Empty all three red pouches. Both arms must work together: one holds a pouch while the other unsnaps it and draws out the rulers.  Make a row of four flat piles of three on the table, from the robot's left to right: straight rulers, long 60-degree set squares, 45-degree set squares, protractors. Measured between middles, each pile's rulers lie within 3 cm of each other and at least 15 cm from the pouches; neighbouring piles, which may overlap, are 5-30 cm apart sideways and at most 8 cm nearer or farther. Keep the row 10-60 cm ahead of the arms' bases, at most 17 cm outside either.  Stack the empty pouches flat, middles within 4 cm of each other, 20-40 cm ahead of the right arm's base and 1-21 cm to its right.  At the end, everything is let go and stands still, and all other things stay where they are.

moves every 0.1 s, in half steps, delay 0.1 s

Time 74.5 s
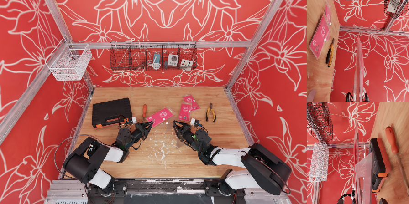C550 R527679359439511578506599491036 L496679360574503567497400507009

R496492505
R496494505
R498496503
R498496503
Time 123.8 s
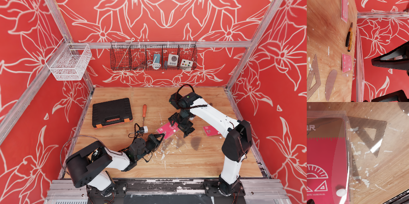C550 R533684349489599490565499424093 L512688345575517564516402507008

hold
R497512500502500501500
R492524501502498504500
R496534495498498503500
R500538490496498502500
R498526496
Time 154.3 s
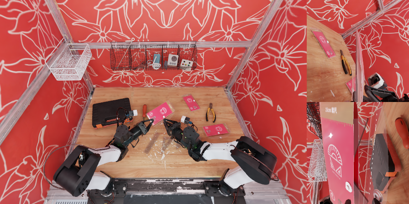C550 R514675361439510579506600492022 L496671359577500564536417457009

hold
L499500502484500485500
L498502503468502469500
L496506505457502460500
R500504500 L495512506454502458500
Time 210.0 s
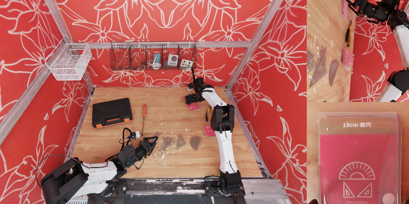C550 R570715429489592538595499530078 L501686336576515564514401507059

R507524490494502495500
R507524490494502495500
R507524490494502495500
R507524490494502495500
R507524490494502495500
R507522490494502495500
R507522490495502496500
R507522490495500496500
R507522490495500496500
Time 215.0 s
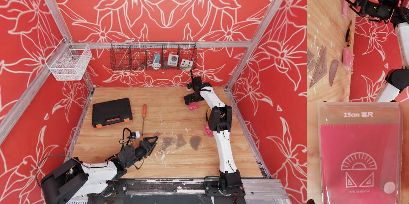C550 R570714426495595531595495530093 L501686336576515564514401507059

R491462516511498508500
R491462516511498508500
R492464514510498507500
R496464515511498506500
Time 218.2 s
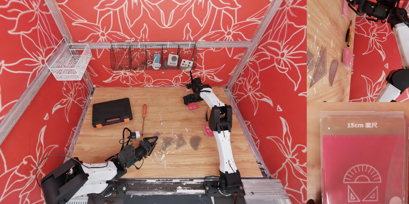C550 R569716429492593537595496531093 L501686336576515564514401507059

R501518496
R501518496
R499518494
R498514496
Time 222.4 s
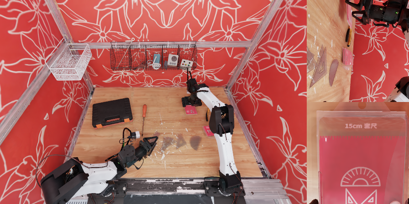C550 R561707410502597525600498502085 L501686336576515564514401507059

R413418372510592510490
R418430373510594510490
R418428373511596508490
R417424375513592510490
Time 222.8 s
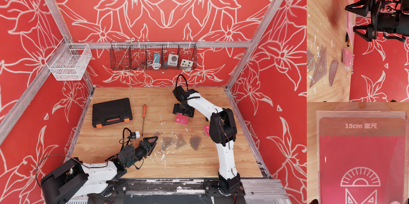C550 R544702383512598517592495462085 L501686336576515564514401507059

R414422375513588510490
R421428386513578510490
R427432398513568510490
R443436430514552511490
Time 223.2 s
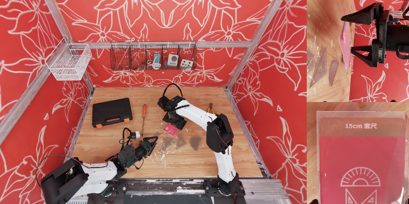C550 R529699363518598512576494435085 L501686336576515564514401507059

R452434457516540512490
R469434484518528513490
R482438501518520513490
R491446508514512511490
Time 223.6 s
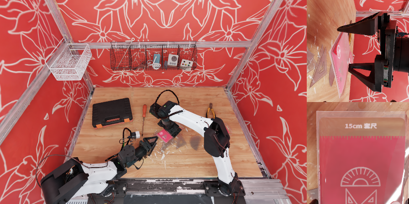C550 R523697356520597511567495426085 L501686336576515564514401507059

R493446510514508511490
R492446511514506511490
R492446511514506511490
R492450511513504510490
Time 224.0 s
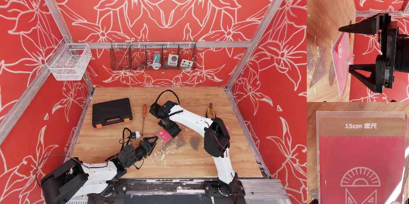C550 R523695356518598512565497424085 L501686336576515564514401507059

R496462509510504507490
R499482504506502502490
hold
R502508501
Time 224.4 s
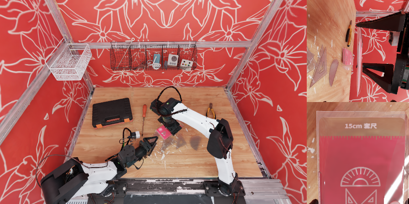C550 R523690357515597516563503423085 L501686336576515564514401507059

R502508501
R500508500
R500508500
R500508500
R500508500
R500508500
R500508500
R500506500
R500508500 L511488508504502495500
R500506500 L522476514508504493500
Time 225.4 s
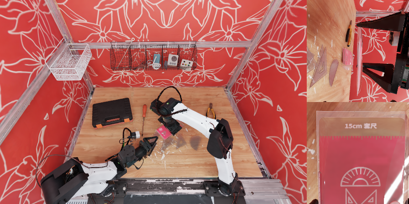C550 R523690357515597517563503423085 L501686336576515564514401507059

R500506500 L534478528508504493500
R500506500 L542470541510502490500
R500506500 L542472544510500490500
R499504502 L538478539509500492500
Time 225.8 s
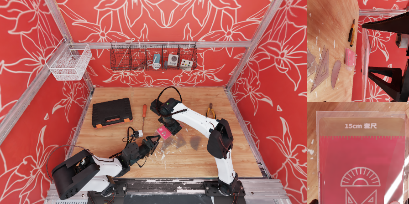C550 R523690357516597516563502423085 L506689340576518563515402509059

L533480530508502493500
L530482527506502495500
L520482520506500495500
L512480514506500495500
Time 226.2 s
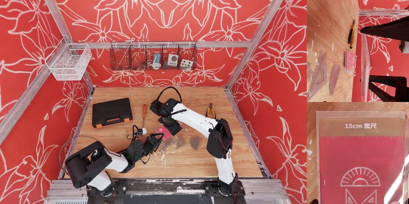C550 R523691357516597516563502423085 L510690343576517562515402509059

L507480510506500495500
L507480510506500495500
L507480510506500495500
L506482509505500496500
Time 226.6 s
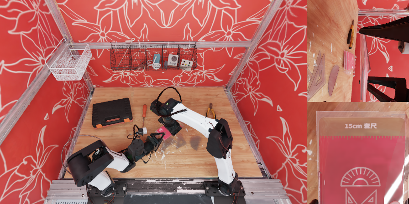C550 R523691357516597516563502423085 L511689344577516562514401508059

L504484508
L502490507
L500494503
hold
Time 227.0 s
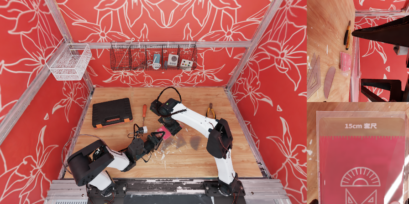C550 R523691357516597516564502423085 L511687345577514563513401506059

hold
hold
hold
L500500500500500500460
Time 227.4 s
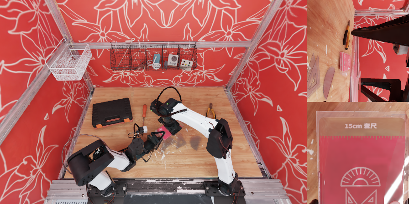C550 R523690357516597516564503423085 L511687345577514562513401506059

L500500500500500500460
L500500500500500500460
L500500500500500500480
L500492500502500497492
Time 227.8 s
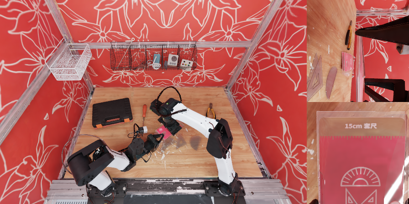C550 R523690357516597516564503423085 L511688345577515562515401506009

L500492500501500496492
L500492500501500496492
L500492500
L500492500
L500492500
L500494500
L500494500
L500494500
L500494500
L500494500
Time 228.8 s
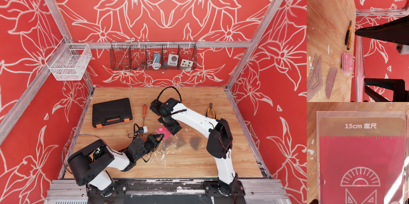C550 R523690357516597517564503423085 L511688345577515562515401506009

L500494500
L500494500
L500494500
L500494500
L500494500
R506502492497500498514 L500494500
R512502487494498495510 L500494500
R515484486494500495508 L500494500
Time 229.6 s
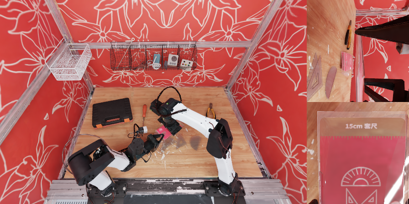C550 R523690357516597516564503423093 L511686345577511562510401506008

R517468488494500495500 L498510499500500507492
R510450497497500498500 L498526499495500514492
R501440506502500504500 L498528499495500514492
R496460499496496505500 L498530499495500514493
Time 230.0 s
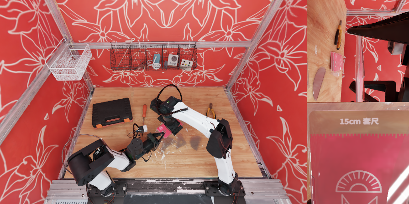C550 R522684358514597518564505423093 L511684345577509563508400504008

R495484486491494506500 L498526499496500512493
R496496472476490515500 L501522498497500510493
R498498459466488525500 L501514498498500506493
R530494457460494533500 L501506498
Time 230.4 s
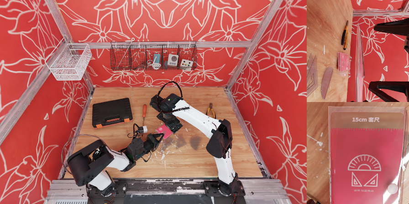C550 R521684356509599511565503424093 L511687345577514562513401506008

R556486459460500540500
R558478456471504536500
R546478452481502528500
R516482459491496518500
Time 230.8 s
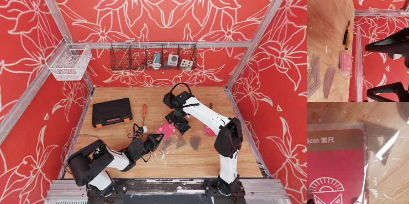C550 R533686352497600493561496421093 L511687345577514562513401506008

R497486470495494514500
R491484488500496510500
R494482491501496508500
R497482490500496507500
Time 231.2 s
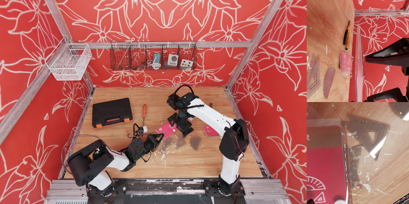C550 R533686349494599490562496421093 L511687345577514562513401506008

R498482489501496506500
R499484492501498506500
R500486493
R500492493
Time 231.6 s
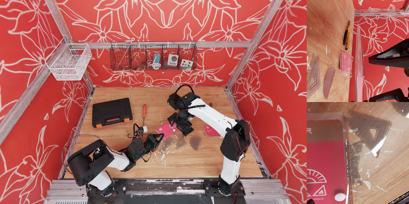C550 R532684349491599491563499422093 L511687345577514562513401506008

R501500496
R502504497
R502504497
R502502497
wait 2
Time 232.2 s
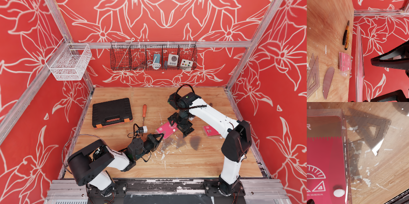C550 R532684348491599491563498422093 L511687345577514562513401506008

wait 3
R495512504500496503500
R491524506504494505500
R496534499499494504500
R498534496500496503500
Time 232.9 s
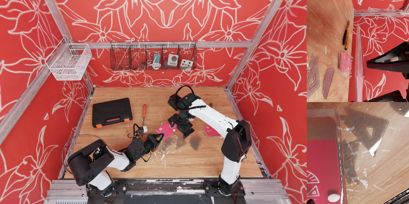C550 R533687347492599488564496423093 L511687345577514562513401506008

R493518502504498505500
R492506507504498505500 L500492500
R497500500504498505500 L502488501
R504500495 L502488501
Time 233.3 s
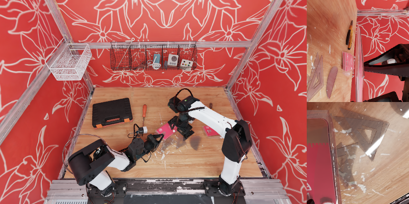C550 R533690346492599488565496424093 L511689345577516562514401508008

R511500486 L502488501
R517500480 L502488501
R518500479 L500488503
R520502477500500500500 L498490503
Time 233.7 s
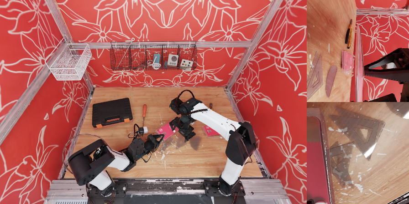C550 R535689343490599490565499424093 L512689344578515561514401507008

R515502484 L496490505
R512502487 L494492508
R511502488495500496500 L494494508503494500493
R511504488494500495500 L494496508
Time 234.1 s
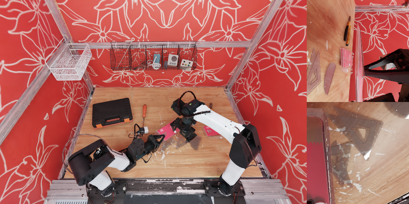C550 R536689343489599491565501424093 L512688343579515560514401507008

R511504488494500495500 L494494508
R511504488494500495500 L494496508
R511504488494500495500 L494496508
R511504488494500495500 L494496508
R510504487494500495500 L494496508
R508504489495500496500 L494496508
R508504489495500496500 L494496508
R508502489495500496500 L494496508
R507502490495500496500 L494494508
R507502490 L494494508
R507502490 L494494508
R507502490 L494494508
R507502490 L494494508
R508502493 L494494508
R508500493 L495494506
R506502492 L495496506
R506500492 L495496506
R506500492 L495496506
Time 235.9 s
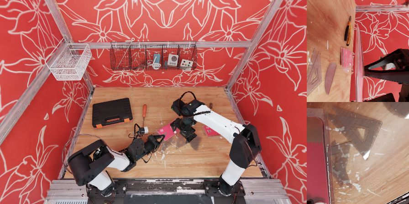C550 R536689343489599491565501424094 L512688343579515560514401506008

R508500493 L495496506
R506502492 L495496506
R506502492 L495496506
R506500492 L495496506
R508502493 L496496505
R508502493 L495496506
R512492487494500495500 L495496506
R519484482492498494500 L496496505
R520472480492498494500 L496496505
R523462480492498494500 L496496505
R522456481492500494500 L495500506
R523454482492500494500 L495508506
R521456486494500495500 L495516506496496505493
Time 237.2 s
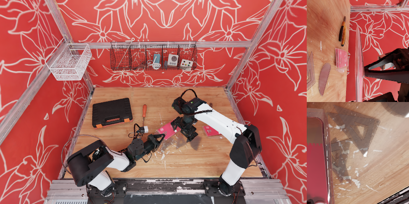C550 R536685342489599491566501425094 L513685343579510560510401503008

R518460489495502496500 L495524506494496508493
R517470488 L494532505490496510493
R516480489 L496532502490500510493
R492482517511502506500 L524534471488522509493
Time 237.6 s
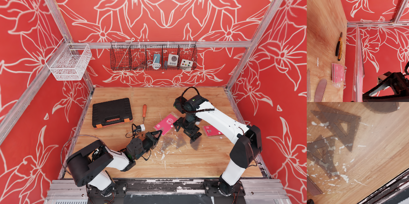C550 R542681336496598479566487426094 L506683351566508574509400502008

R476484542522502514500 L544534451488536509493
R469486552527502518500 L547530448490538507493
R465488556528502519500 L543524452491536506493
R464488558528502519500 L540518457492534504493
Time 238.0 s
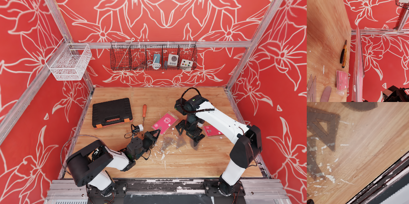C550 R543681334498597476565483426094 L507686350568512573512401505008

R464490558528502519500 L534512465494530501493
R465492554527500518500 L530506470496526499493
R469498544522500514500 L524500475497520498493
R475500536517500510500 L518496479500516497493
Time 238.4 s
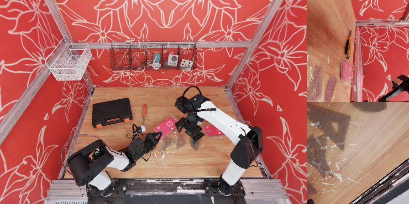C550 R541679337494598483565491425094 L509688347573515567514401507008

R478502529514500508500 L514496485500512497493
R484502521510500507500 L506496492501508498493
R489502512505500504500 L502496497
R494502505 L500496500
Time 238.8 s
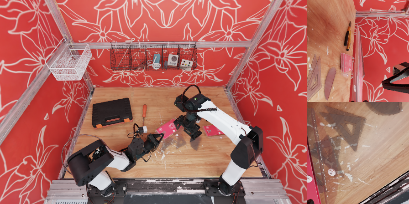C550 R539679341491599489566498425094 L511688345577515562514401507008

L499496502
L498496503
L498496503
L499496502
hold
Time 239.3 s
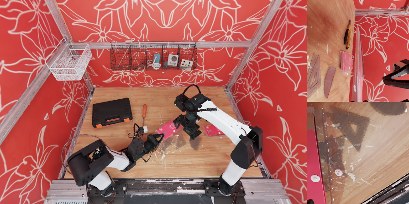C550 R539679341490599489566499425094 L511688345577514562513401506008

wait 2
R501504498
R501504498
R501504498
R484496521514504511460 L499500502500500500508
R466490545530506520460
